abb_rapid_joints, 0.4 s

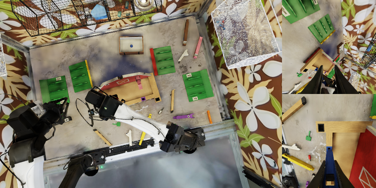R joints 52 128 123 -79 -5 -42, 269 68 133, -1 13 -99, 100 7 0, 20. L joints 3 72 66 -46 20 -69, 337 266 228, 60 -30 -74, 68 -31 67, 29. Camera 248 -70 867, 8 -2 -100, -21 -98 0
T_ROB_R: MoveAbsJ [51.7,127.7,122.9,-78.7,-4.7,-41.8], vmax, fine, tool0;
T_ROB_R: g_MoveTo 19.7;
T_ROB_L: MoveAbsJ [3.4,72.1,65.9,-45.6,19.9,-68.6], vmax, fine, tool0;
T_ROB_L: g_MoveTo 29.3;

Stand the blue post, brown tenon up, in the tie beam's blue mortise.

T_ROB_R: MoveAbsJ [51.8,127.5,122.3,-78.2,-5.2,-42.1], vmax, fine, tool0;
T_ROB_R: g_MoveTo 0.0;
T_ROB_L: g_MoveTo 30.0;
